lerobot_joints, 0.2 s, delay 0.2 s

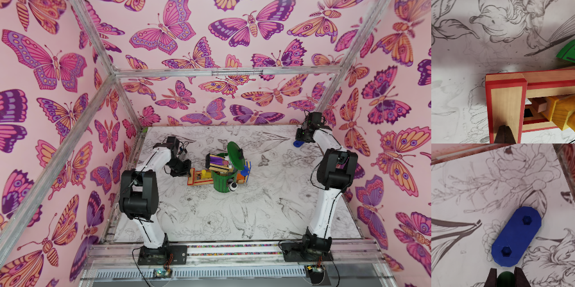R joints -12 131 111 -35 3 3, 566 -435 84, 54 -16 -83, -28 -96 1, 16. L joints -5 106 77 -58 23 -5, 341 208 74, 2 -40 -91, -1 -91 40, 0. Camera -105 73 888, 62 0 -78, -2 -100 -1
{"right_j1.pos": -11.8, "right_j2.pos": 130.7, "right_j3.pos": 110.7, "right_j4.pos": -35.2, "right_j5.pos": 3.0, "right_j6.pos": 3.2, "right_grip.pos": 17, "left_j1.pos": -4.6, "left_j2.pos": 105.7, "left_j3.pos": 77.0, "left_j4.pos": -58.0, "left_j5.pos": 23.2, "left_j6.pos": -5.2, "left_grip.pos": 0}

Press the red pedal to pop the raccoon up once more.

{"right_j1.pos": -12.0, "right_j2.pos": 130.3, "right_j3.pos": 110.9, "right_j4.pos": -31.1, "right_j5.pos": 3.1, "right_j6.pos": 3.5, "right_grip.pos": 15, "left_j1.pos": -4.3, "left_j2.pos": 108.2, "left_j3.pos": 75.1, "left_j4.pos": -56.4, "left_j5.pos": 23.3, "left_j6.pos": -4.3, "left_grip.pos": 0}
